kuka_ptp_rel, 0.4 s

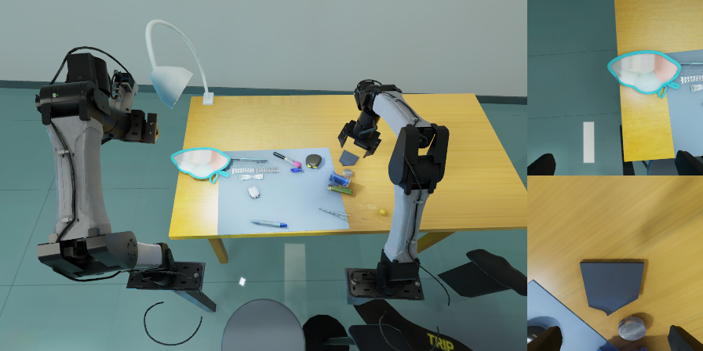R joints 6 127 109 -71 1 37, 428 -264 66, -1 0 -100, -52 -86 0, 78. L joints 12 76 100 -85 6 11, 273 352 319, 47 1 -88, 0 -100 -1, 92. Camera -160 31 873, 50 1 -86, 4 -100 1

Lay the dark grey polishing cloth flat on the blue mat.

R: PTP_REL {A1 0.13, A2 0.51, A3 -2.21, A4 2.79, A5 0.00, A6 0.12}
R: GRIP(77.5)
